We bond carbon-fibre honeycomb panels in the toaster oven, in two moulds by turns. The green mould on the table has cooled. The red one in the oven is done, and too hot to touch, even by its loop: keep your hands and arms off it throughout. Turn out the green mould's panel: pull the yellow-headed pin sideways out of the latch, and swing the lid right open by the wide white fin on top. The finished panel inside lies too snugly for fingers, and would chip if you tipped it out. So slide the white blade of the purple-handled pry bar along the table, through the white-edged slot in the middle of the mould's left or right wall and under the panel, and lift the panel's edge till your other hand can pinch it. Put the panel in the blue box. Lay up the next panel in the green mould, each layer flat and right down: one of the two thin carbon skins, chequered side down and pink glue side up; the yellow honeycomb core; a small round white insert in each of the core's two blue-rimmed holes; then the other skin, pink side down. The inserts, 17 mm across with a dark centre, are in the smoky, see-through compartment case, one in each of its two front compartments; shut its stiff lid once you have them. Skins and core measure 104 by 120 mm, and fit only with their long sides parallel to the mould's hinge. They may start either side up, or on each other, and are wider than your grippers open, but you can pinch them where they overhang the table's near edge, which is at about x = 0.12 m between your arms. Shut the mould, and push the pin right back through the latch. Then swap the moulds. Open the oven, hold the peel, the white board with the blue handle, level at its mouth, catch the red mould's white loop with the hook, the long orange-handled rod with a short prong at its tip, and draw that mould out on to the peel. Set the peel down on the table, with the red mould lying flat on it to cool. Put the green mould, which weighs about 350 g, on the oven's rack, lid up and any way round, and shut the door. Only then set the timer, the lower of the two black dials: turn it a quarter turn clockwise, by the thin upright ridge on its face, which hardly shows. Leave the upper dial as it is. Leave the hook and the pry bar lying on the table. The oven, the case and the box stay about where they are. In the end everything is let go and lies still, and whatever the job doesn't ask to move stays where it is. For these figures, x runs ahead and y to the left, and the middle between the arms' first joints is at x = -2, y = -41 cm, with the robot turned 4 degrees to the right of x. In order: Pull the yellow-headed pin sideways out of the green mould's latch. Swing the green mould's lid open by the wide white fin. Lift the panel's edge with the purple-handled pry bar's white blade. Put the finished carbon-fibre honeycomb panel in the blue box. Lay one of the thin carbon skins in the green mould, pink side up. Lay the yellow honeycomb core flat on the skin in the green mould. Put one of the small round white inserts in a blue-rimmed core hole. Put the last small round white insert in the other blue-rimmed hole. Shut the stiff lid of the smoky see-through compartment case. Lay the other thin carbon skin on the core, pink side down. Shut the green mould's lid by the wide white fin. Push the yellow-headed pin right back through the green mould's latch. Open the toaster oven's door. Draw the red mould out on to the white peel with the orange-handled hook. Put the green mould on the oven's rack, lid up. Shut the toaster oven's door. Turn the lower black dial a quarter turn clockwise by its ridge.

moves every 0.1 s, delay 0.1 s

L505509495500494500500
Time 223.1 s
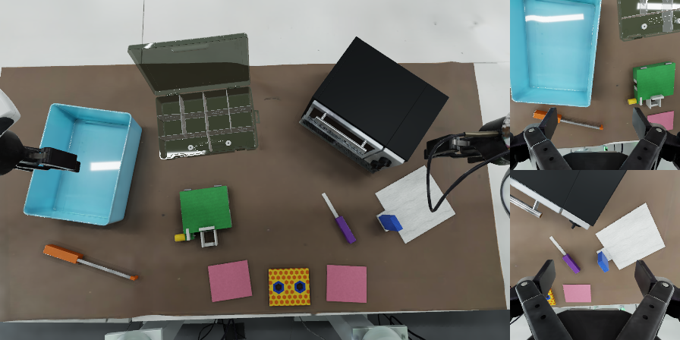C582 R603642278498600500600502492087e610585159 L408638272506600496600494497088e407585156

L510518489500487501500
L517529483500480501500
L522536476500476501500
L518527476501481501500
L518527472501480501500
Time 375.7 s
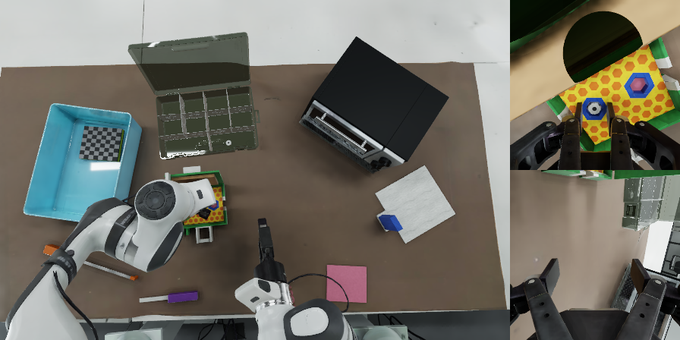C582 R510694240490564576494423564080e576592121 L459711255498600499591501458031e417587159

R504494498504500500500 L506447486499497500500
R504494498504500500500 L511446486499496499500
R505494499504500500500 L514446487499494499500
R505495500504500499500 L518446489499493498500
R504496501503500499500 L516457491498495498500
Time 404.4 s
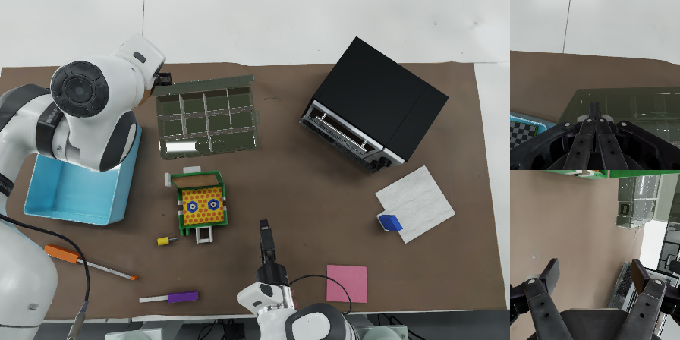C582 R511692240489562578494421562080e574594116 L442664330494588546600502509000e416599184

L500527440490497498500
L500530443490497498500
L499532445490497499500
L499534448490497499500
L498535451490497499500
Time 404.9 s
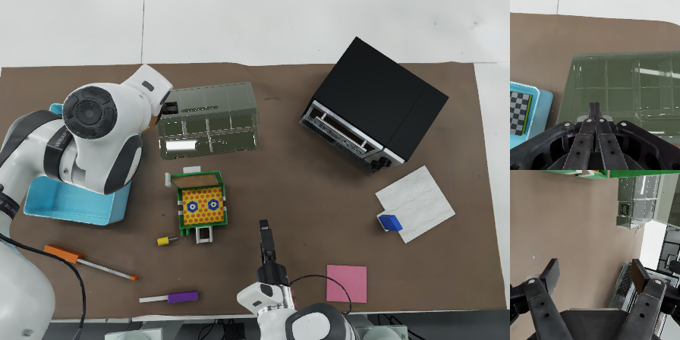C582 R511692240489562578494421562080e574594116 L444674314495594535600501510000e416595178

L498538455490497499500
L497539458490497499500
L497539463491497499500
L497537468492498499500
L497531475494498499500
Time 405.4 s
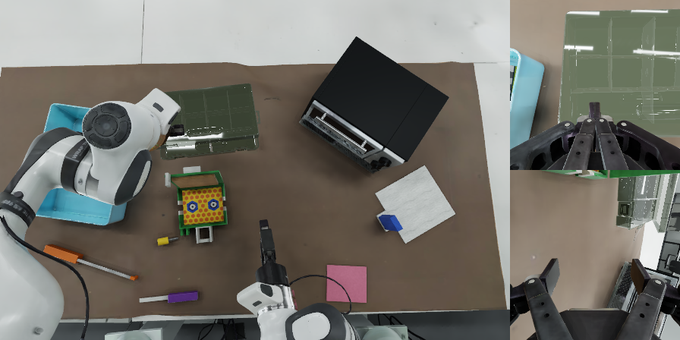C582 R511692240489562578494421562080e574594116 L445690302496597522599502511000e416594177

L498527481495498499500
L498524485496498499500
L498521488496498499500
L498518490497499499500
L498516491497499499500
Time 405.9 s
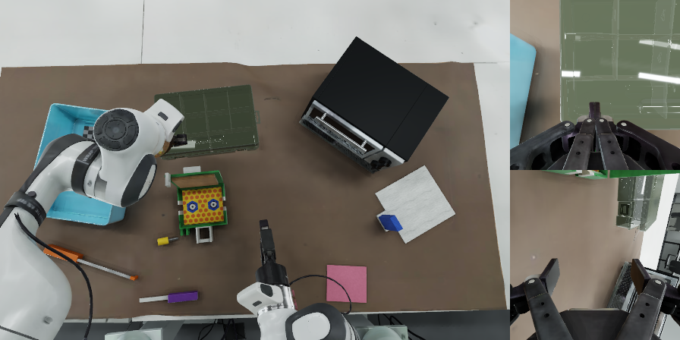C582 R511692240489562578494421562080e574594116 L445697298496598517599502511000e416595178

L498512492
L498511492
L499511492
L499511492498499499500
L499510493
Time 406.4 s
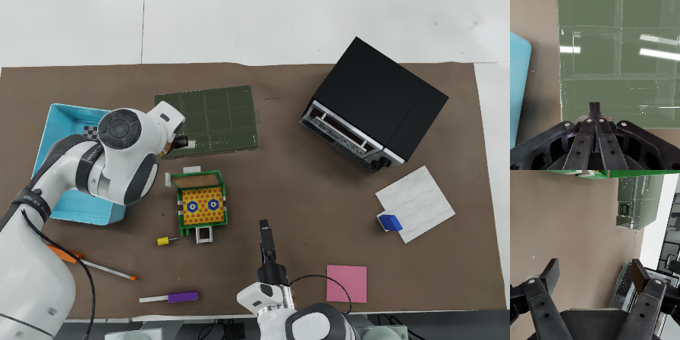C582 R511692240489562578494421562080e574594116 L445701297497599514599502511000e416596180

L498509493
L498506494
L498504494
L499503494
L499503494
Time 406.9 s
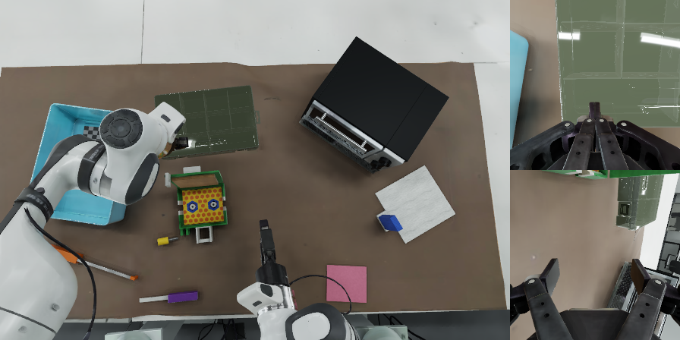C582 R511692240489562578494421562080e574594116 L445703297497599513599502512000e416597180

L499503494
L499502495
L499500497
L499499497
L499499497
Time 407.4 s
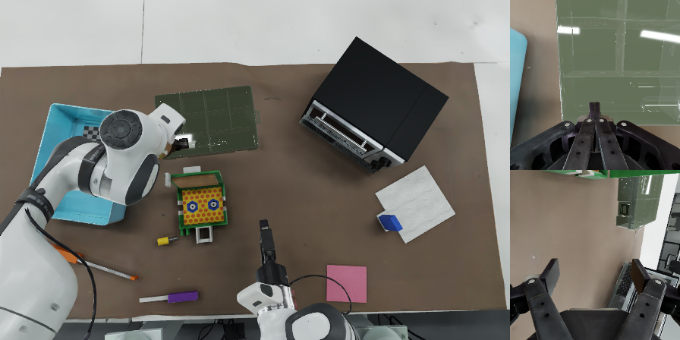C582 R511692240489562578494421562080e574594116 L445703296497599513599501512000e416596180

L499499497
L499499497
hold
hold
hold
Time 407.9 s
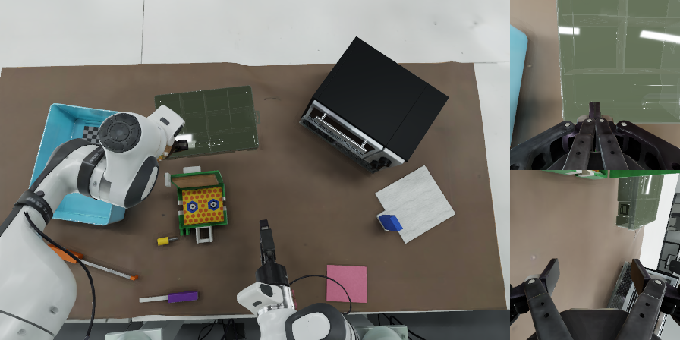C582 R511692240489562578494421562080e575594116 L444703295497599513599501512000e416596179

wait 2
R510501498500506500500 L500494501
R519501496500512500500 L500488501
R531501493500520500500 L500474501
R538502490499524499500 L500462501
R541504487498526499500 L500466501
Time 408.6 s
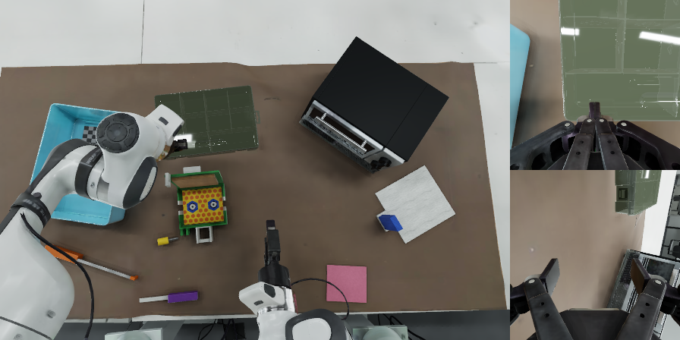C582 R516692240499561580504421561080e576593114 L444700295498599514599501513000e415595178

R543507486497526499500 L500476501
R543511486496527500460 L500489502
R544513486495527500460 L501498502
R543514486495528501461 L501501503
R541515485495528501478 L501501503
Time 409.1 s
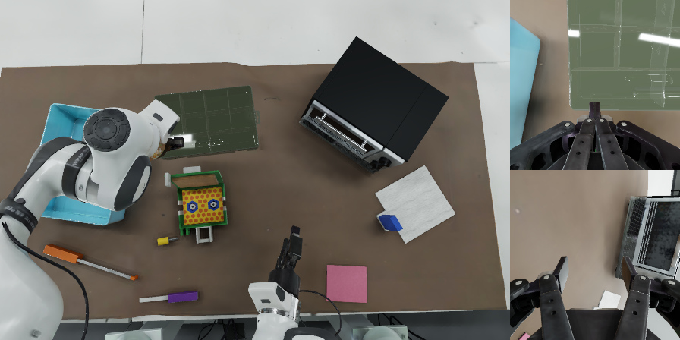C582 R534692236529560574526420554046e580593111 L444693295497599514599501513000e415593175

R538516483495528501494 L501501504
R535517482495528501500 L501500505
R533517482495529501500 L501501505
R532517484495529501500 L501501504
R532517485495529501500 L501501503
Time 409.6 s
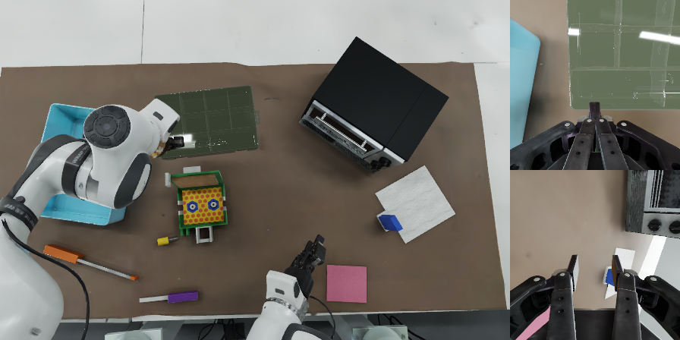C582 R549695230551561561543421543040e579593111 L444693295497599513599501512000e415594176

R531517484495529502500
R531517483495529502500
R530517482495529502500
R529517481495529502500
R528517480495529502500
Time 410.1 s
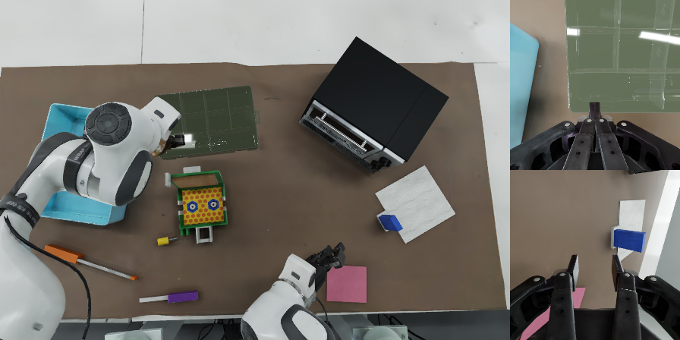C582 R565700224570561536557421523040e574593118 L445693296497599513599501512000e415594177

R527516480495529503500
R526516480495528503500e501492540
R523515480495527503500
R519515481495525503500
R512512483496520503500
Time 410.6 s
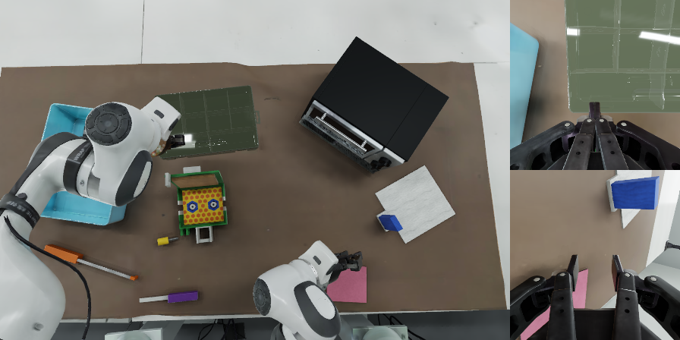C582 R579706218578562509562422503040e570594125 L445693296497599513599501512000e415594177

R504512488496514503500
R498512491496509502500
R494512493496505502500
R491511495496503502500
R490509497497501502500
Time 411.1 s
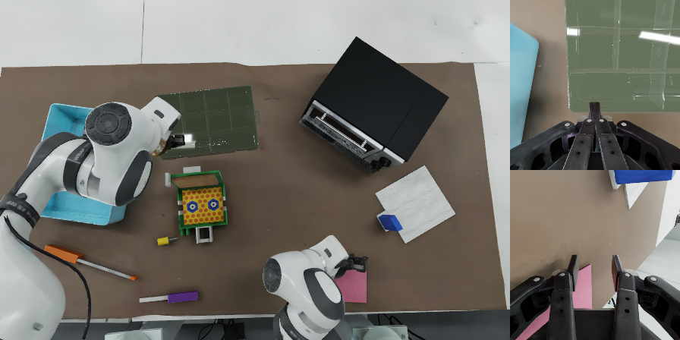C582 R583712215578562498562422496040e567595130 L445693296497599513599501512000e415594177

R489508500498501503500
R489507501498500503500
R490506502498500503500
R490505502498500502500
R490504502
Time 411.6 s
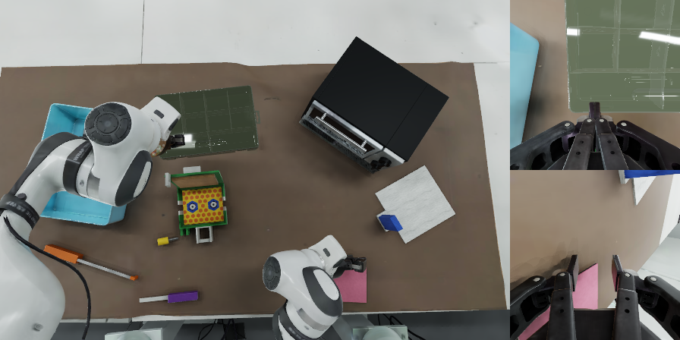C582 R582714214578563497563422496040e566595131 L445693296497599513599501512000e415594177

R490503503
R490501503
R490500504
R490500503
R490500503
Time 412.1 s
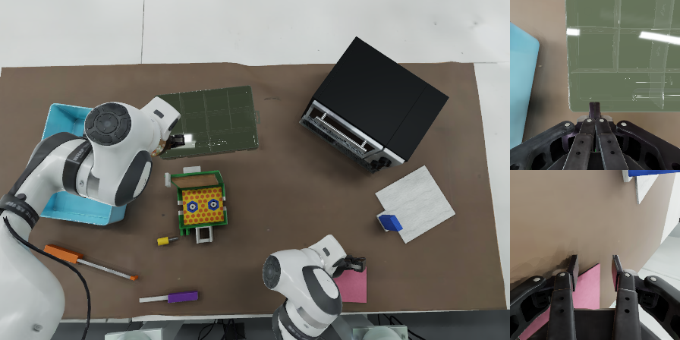C582 R582715214578563496563422496040e565596132 L445693296497599513599501512000e415594176

R491500503
R493500502
R496500500
R498500499
R500500498
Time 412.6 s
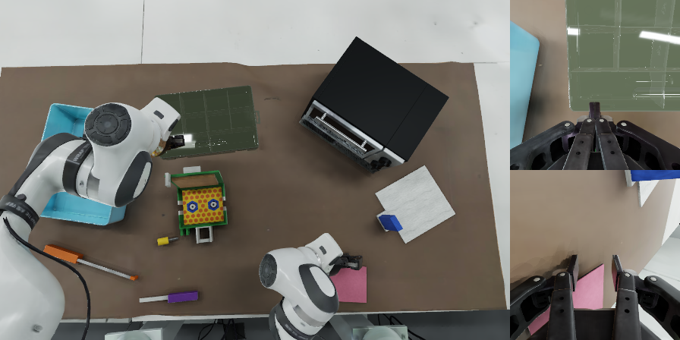C582 R580715215577563497563423496040e565596133 L444693296497599513599501512000e415594176

R500500498
R500500498
R500500498
R500500498
R500500498
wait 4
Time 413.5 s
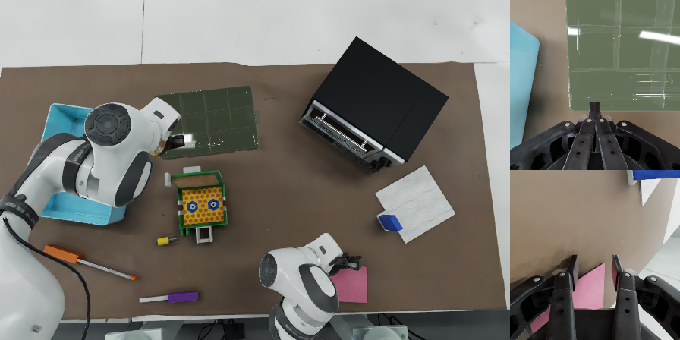C582 R580715215577564496564423497040e566595133 L444693296497599513599501512000e415594176

R502500500
R502500500
R502500500
R502499500
R502498500
R502498500
R502498500
R502498500
R502498500
R502497494
R501497488
R499498483
R498498480
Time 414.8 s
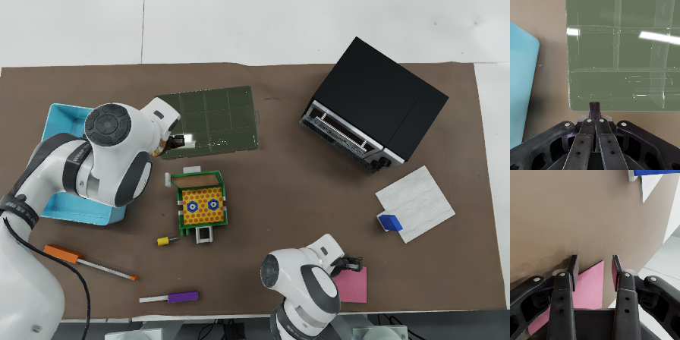C582 R580715213576564495564423498040e568594133 L445693296497599513599501512000e415594176

R497498479
R497498479
R497498479503501500500
R497499479503501500500
R498499479503502500500
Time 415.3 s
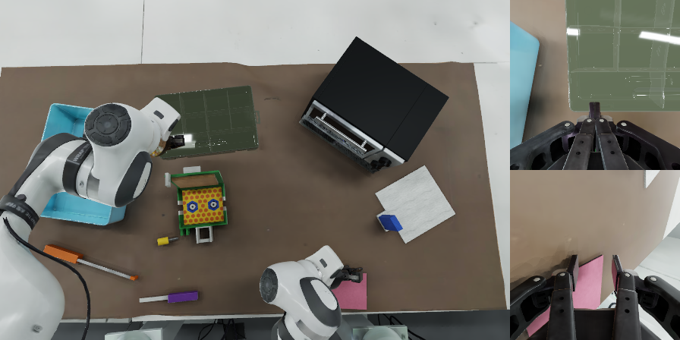C582 R580715206577564496564423500040e571592130 L445693296497599513599501512000e415594176

R497500478503502500500
R497501477503502500500
R497501476503502500500
R497502475503502500500
R496502475503503500500
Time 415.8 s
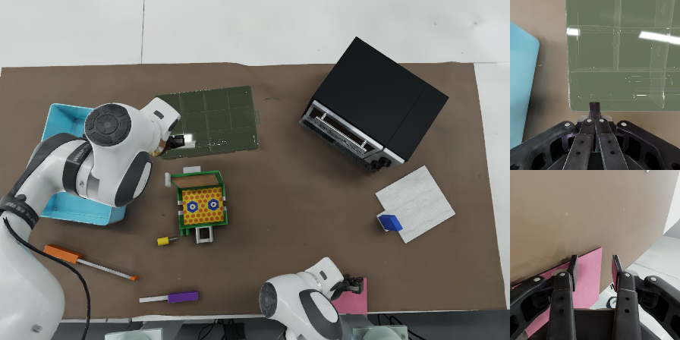C582 R580714199577564497564423501040e576591127 L445693296497599513599501512000e415594176

R497502480503503501500
R497502486503503501500
R497502491503503501500
R497502494503504501500
R497490499502504501500
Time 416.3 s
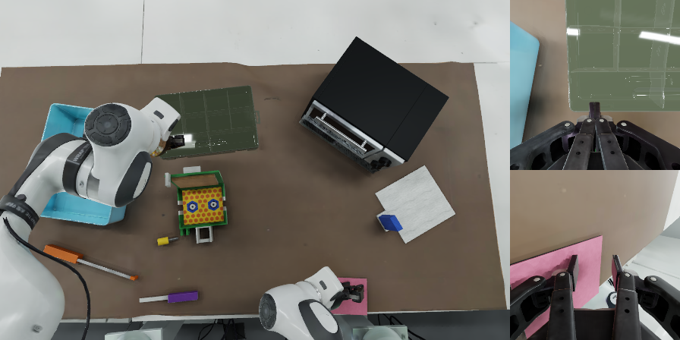C582 R580714195577563497563423501040e578590125 L445693296497599513599501512000e415594176

R497479502502504501500
R496468503503501500500
R494462503503497499500
R489460496505488494500
R488459490508481490500
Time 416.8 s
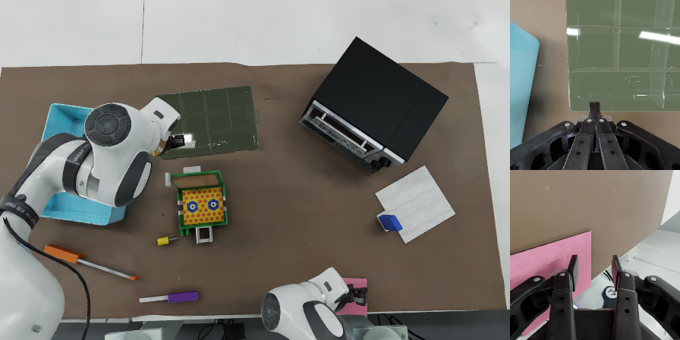C582 R579708194577564495564423500040e583589120 L445693296497599513599501512000e415594176

R488460486512475487500
R491460485514472485500
R496464485515471484500
R499468487516471484500
R499474487515472484500
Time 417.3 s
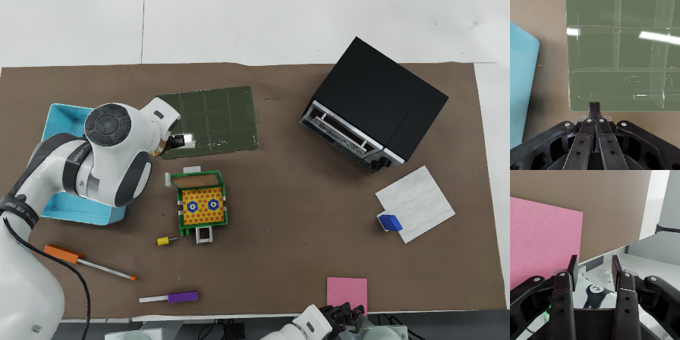C582 R574700184581555520554416509040e589592106 L445693296497599513599501512000e415594176

R498478485515472484500
R497484482514472484500
R496489480514472485500
R495495476515472485500
R494499473515472486500
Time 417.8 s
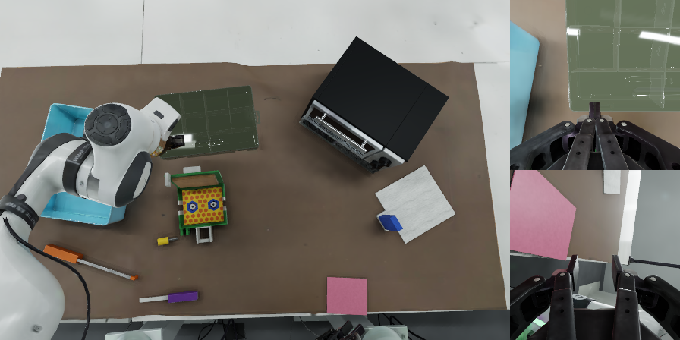C582 R573699174577538551535408515040e600597091 L445693296497599513599501512000e415594176

R493505471516474487500
R493510469515475489500
R494509476513481492500
R494515477512482493500
R492519478511483493500
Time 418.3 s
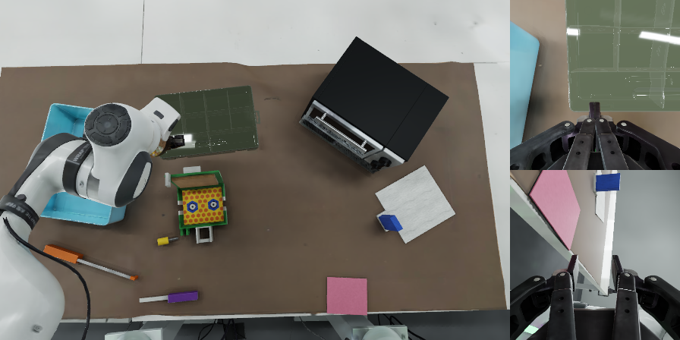C582 R573704161561519577516402512040e607602085 L445693296497599513599501512000e415594176

R491519481510486494500
R488522488510486495500
R486522497509488496500
R486523502509490497500
R487521503508491497500
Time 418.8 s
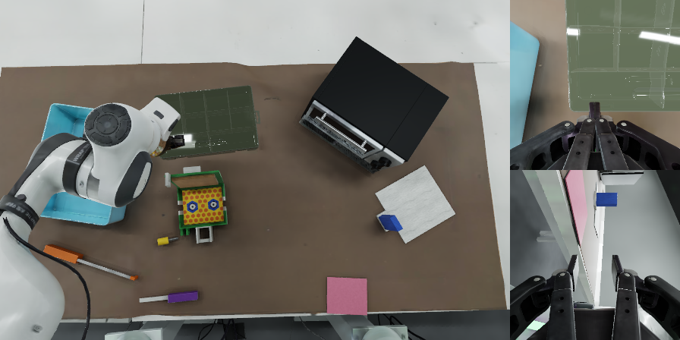C582 R573711155547509588505400508040e609607079 L445693296497599513599501512000e415594176

R487519503507493498500
R488516502506494498500
R488515502505495499500
R489515503505495498500
R489515503504496498500
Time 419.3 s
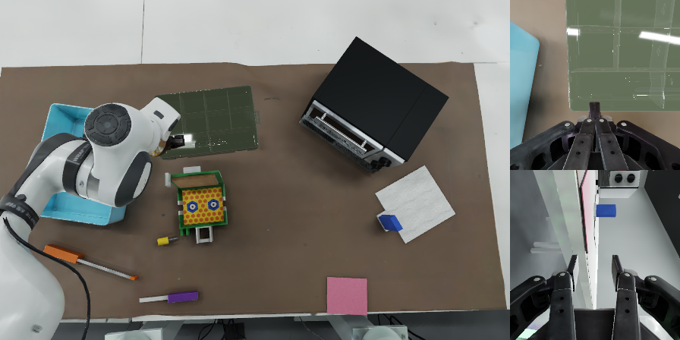C582 R572716155539504592501400503040e609614073 L444693296497599513599501512000e415594176

R490516504504496498500
R490514504504497499500
R490511503504497499500
R491509502504498499500
R491508502503499500500
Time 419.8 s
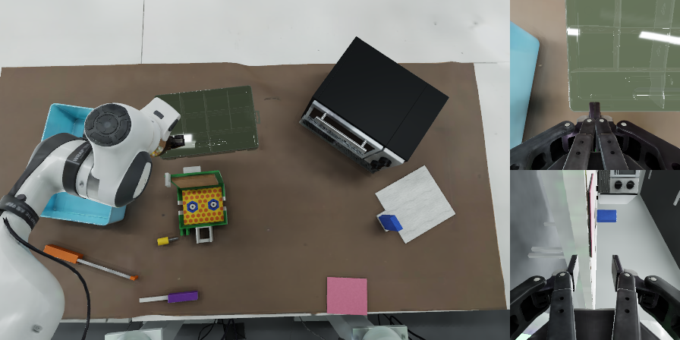C582 R571718156536502593500400502040e609617071 L444693296497599513599501512000e415594176

R491508501
R491508501
R492506502
R494504503503499499500
R496501504503499499500
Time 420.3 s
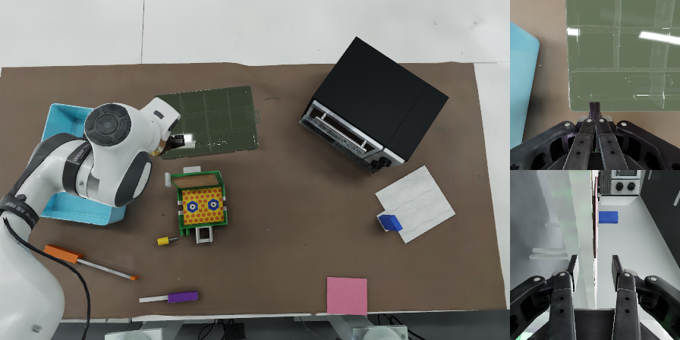C582 R570720156536501593500400501040e608620069 L444693296497599513599501512000e415594176

R498499504
R500498502
hold
R502499498
R502499498
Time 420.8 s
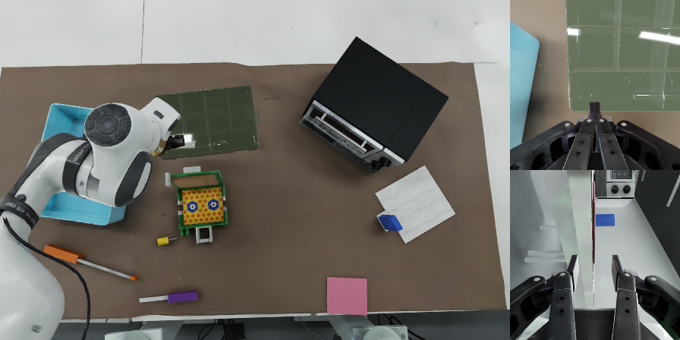C582 R569720157535498594500400498040e609624067 L444693296497599513599501512000e415594176

R502499498
R502499498
R502499498
R502499498
R502499498
R502499498
R502499500
R502498501
R502498502
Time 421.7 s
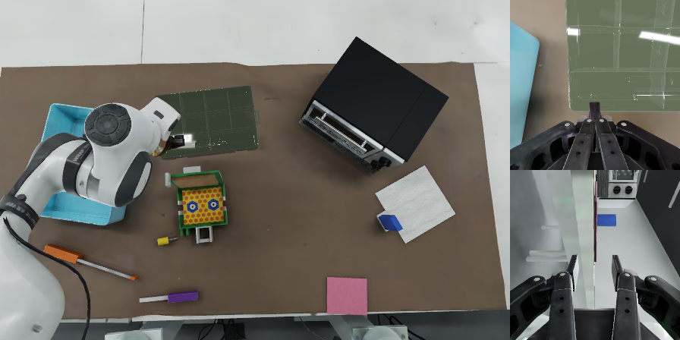C582 R569721156535500594499400500040e609623067 L444693296497599513599501512000e415594176

R502498502
R501498502
R501498501
hold
hold
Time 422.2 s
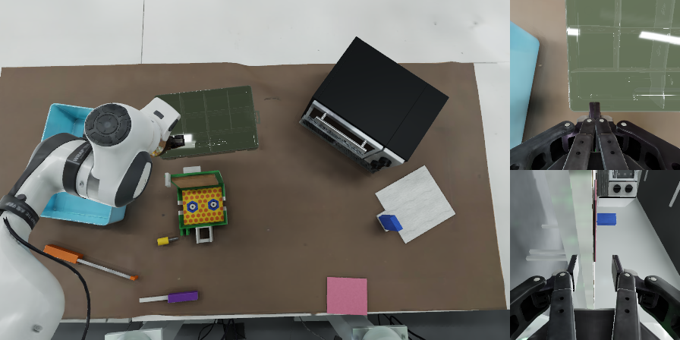C582 R569720156535499594499400500040e609622068 L444693296497599513599501512000e415594176

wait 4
R498488507498506503500
R496477514497511506500
R495466522494517509500
R495461528492521510500
R498462531490523510500
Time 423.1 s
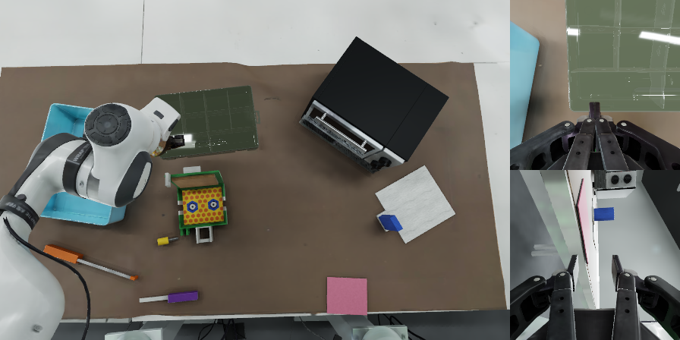C582 R567712161547505588510400501040e607617071 L444693296497599513599501512000e415594176

R500465532488524510500
R501471533488524510500
R501475534489523510500e476477526
R502480536490523509500e472484522
R502483538491523509500
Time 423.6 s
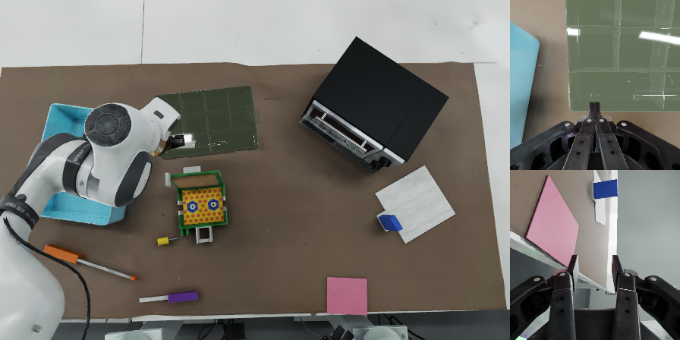C582 R568701172568524570526404508040e600606081 L444693296497599513599501512000e415594176

R502487539491523509500
R500490540491522510500
R500496541491522512500
R501501541491522513500
R504508540490523513500
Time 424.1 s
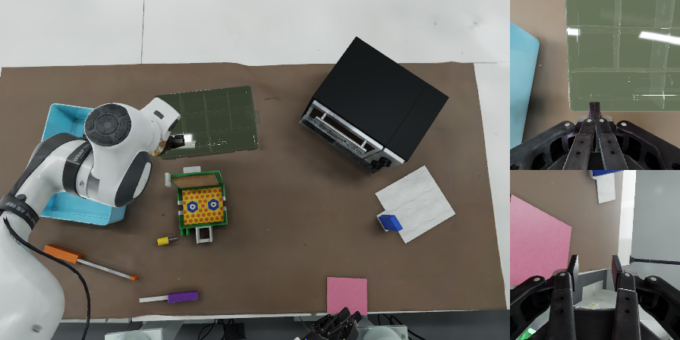C582 R572697185581540544541409507040e589602089 L444693296497599513599501512000e415594176

R506512539490523513500
R508519539489524514500
R509523538489524515500
R504518528492517512500
R502519525493514510500
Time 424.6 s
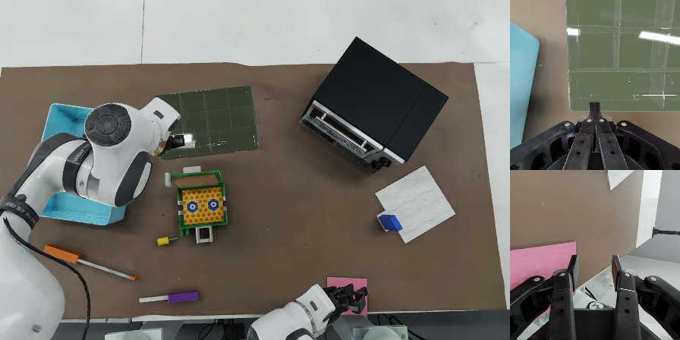C582 R578702198582555514555417501040e577597106 L444693296497599513599501512000e415594176

R500519520494511509500
R499519519495510508500
R499515517497508506500
R496515514498505504500
R493514511499502503500
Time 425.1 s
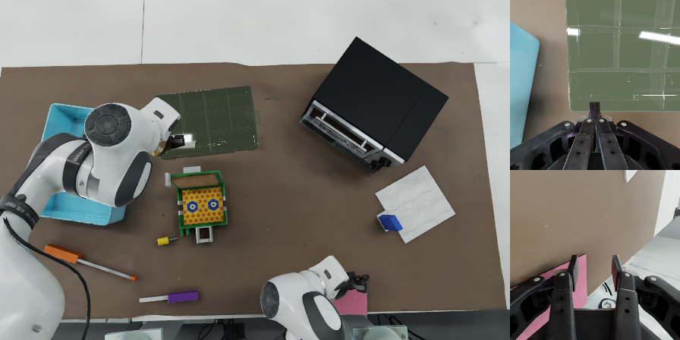C582 R582709204578563497563422497040e572594120 L444693296497599513599501512000e415594176

R492514508
R492511507
R493510507
R494510508
R495510508
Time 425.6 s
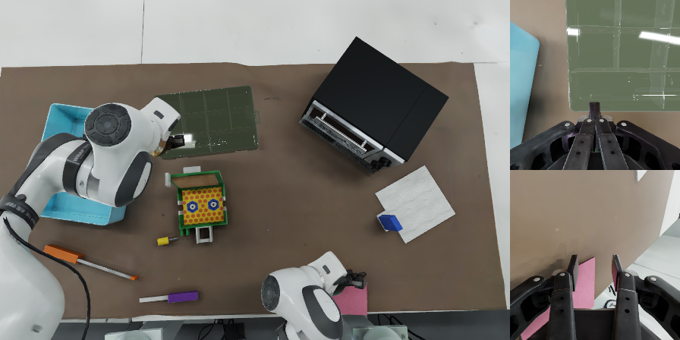C582 R581713204577563496563423499040e570594123 L444693296497599513599501512000e415594176

R495510508
R496509508
R496507508
R496506508
R496505508
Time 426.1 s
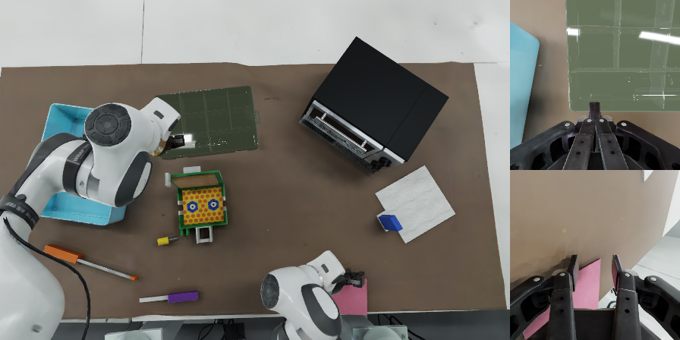C582 R581715204577564496564423499040e569594124 L445693296497599513599501512000e415594176

R496504508
R496503508
R496503508
R497502508
R497502507
